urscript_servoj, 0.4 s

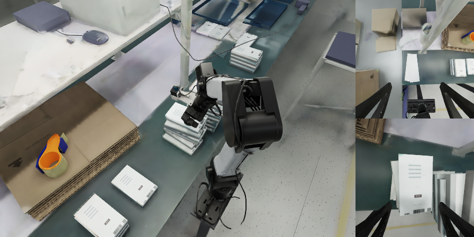R joints -47 80 43 -31 -10 -52, 226 -511 166, 38 -14 -91, 8 -98 19, 93. L joints 13 76 98 -83 7 12, 275 357 422, 50 -2 -87, -2 -100 1, 94. Camera -44 -4 834, 35 -53 -77, -82 -57 1
servoj([-0.8171, 1.4024, 0.7572, -0.5445, -0.1755, -0.9046]) # right
rq_move(3) # right
servoj([0.2298, 1.3259, 1.7163, -1.4553, 0.1297, 0.2093]) # left
rq_move(0) # left

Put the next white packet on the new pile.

servoj([-0.8168, 1.4043, 0.7652, -0.5399, -0.1931, -0.9119]) # right
rq_move(0) # right
